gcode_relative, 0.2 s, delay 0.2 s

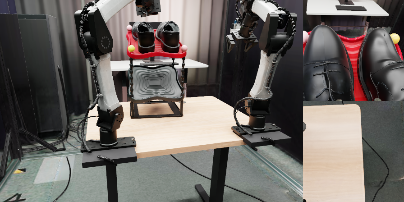R 277 -360 325, 51 -3 -86, -3 -100 1, 94. L 299 90 495, 92 -30 -26, -26 -95 16, 30. Camera -755 315 424, 93 -21 -31, -22 -98 0

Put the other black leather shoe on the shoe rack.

M2
